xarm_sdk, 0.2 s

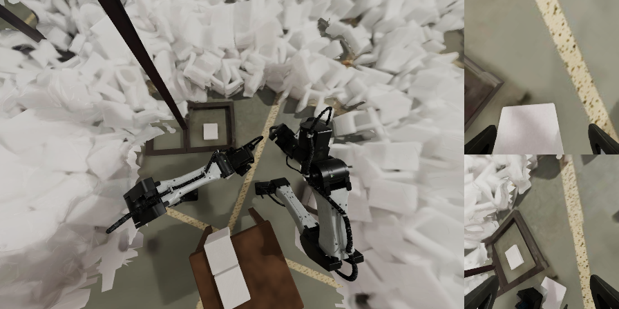R 224 -229 273, 64 10 -76, -49 -71 -50, 93. L 160 -81 87, 20 -35 -91, -78 -62 7, 93. Camera 74 -6 772, 17 -5 -98, -8 -100 4
right.set_servo_cartesian([224.2, -228.7, 273.3, -146.5, -24.1, -49.8])
right.set_gripper_position(843)
left.set_servo_cartesian([160.2, -80.6, 87.4, 175.8, -23.5, -50.0])
left.set_gripper_position(844)

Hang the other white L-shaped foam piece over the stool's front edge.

right.set_servo_cartesian([224.1, -228.4, 273.0, -146.5, -24.1, -49.7])
right.set_gripper_position(850)
left.set_servo_cartesian([167.4, -74.4, 76.0, 177.0, -22.6, -48.5])
left.set_gripper_position(850)
